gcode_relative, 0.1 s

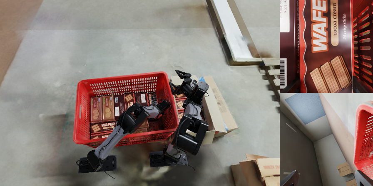R 409 -271 522, 87 47 -12, -28 30 -91, 91. L 353 -169 169, 46 -1 -89, 3 -100 3, 80. Camera -86 -44 1294, 47 -2 -88, -7 -100 -1

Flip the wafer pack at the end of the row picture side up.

T1 G91 G1 X0.0 Y0.0 Z0.0 A0.0 B0.0 C0.0 S92.0
T2 G91 G1 X0.1 Y-0.4 Z0.3 A-0.1 B0.0 C0.0 S88.9
